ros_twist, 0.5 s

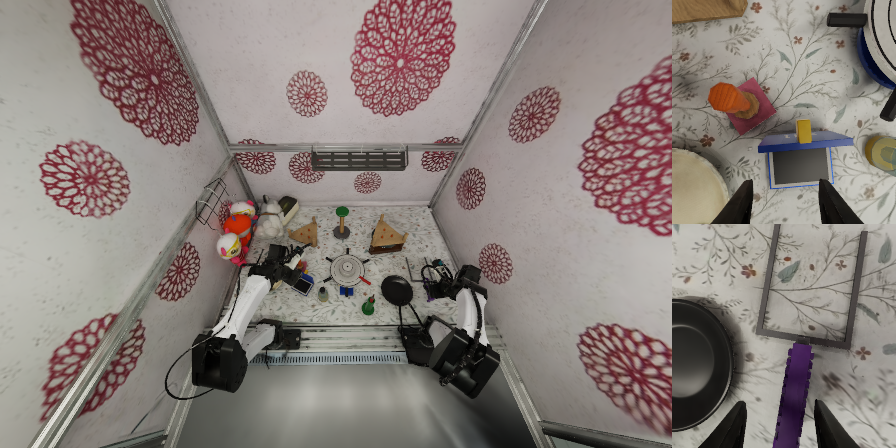R 184 -361 80, 47 15 -87, 15 -98 -9, 45. L 239 236 117, 39 -26 -88, -54 -84 1, 45. Camera -129 58 897, 64 0 -77, -1 -100 -1

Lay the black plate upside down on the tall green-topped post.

right_twist: {linear: {x: 0.010, y: 0.023, z: 0.017}, angular: {x: 0.26, y: 0.33, z: 0.46}}
right_gripper: {position: 0.028}
left_twist: {linear: {x: 0.069, y: 0.042, z: -0.002}, angular: {x: -0.32, y: -0.38, z: -0.33}}
left_gripper: {position: 0.046}
